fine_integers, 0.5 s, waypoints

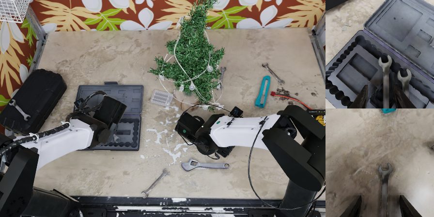R 266 -160 15, 49 -42 -76, -67 -74 -1, 56. L 280 265 38, 47 37 -80, 60 -80 -2, 35. Camera -119 1 853, 50 5 -86, 2 -100 -4
26552,-15976,1478,25652,-9904,9450,5558,28015,26475,3805,-26539,-8684,-8770,3508

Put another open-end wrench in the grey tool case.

25792,-16257,201,25635,-9733,9198,1308,25689,24366,9527,-27656,-6247,-8633,3610
